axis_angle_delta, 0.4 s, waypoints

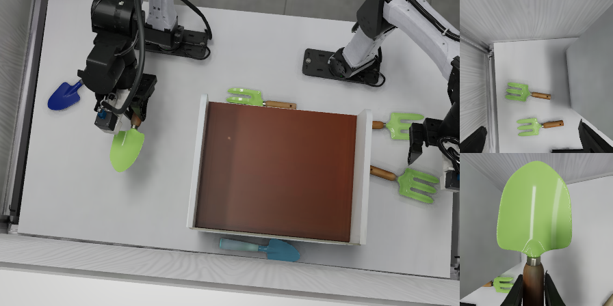R 268 -220 298, 54 16 -83, -6 -97 -22, 21. L 274 389 321, 48 -1 -88, 0 -100 1, 92. Camera 484 9 1367, -15 -2 -99, -16 99 0

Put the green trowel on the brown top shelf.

right position: 0.3 8.9 15.3; rotation: 0.87 -0.45 0.17 20.1; gripper: 0.0
left position: 0.0 0.0 0.0
